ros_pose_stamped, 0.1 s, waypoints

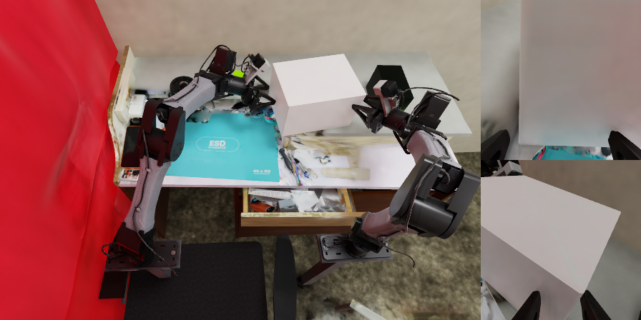R 367 -340 218, 76 61 -22, 65 -74 18, 38. L 474 -82 153, 0 -94 -34, -96 -10 26, 92. Camera -191 45 861, 50 -3 -86, -4 -100 1
right_pose: {position: {x: 0.3669, y: -0.3398, z: 0.2181}, orientation: {x: -0.709, y: -0.327, z: -0.606, w: 0.151}}
right_gripper: {position: 0.0382}
left_pose: {position: {x: 0.4735, y: -0.0820, z: 0.1527}, orientation: {x: 0.656, y: -0.492, z: 0.343, w: 0.458}}
left_gripper: {position: 0.0920}

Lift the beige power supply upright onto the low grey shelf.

right_pose: {position: {x: 0.3751, y: -0.3407, z: 0.2164}, orientation: {x: -0.755, y: -0.308, z: -0.552, w: 0.176}}
right_gripper: {position: 0.0372}
left_pose: {position: {x: 0.4842, y: -0.1056, z: 0.1890}, orientation: {x: 0.643, y: -0.474, z: 0.421, w: 0.429}}
left_gripper: {position: 0.0914}
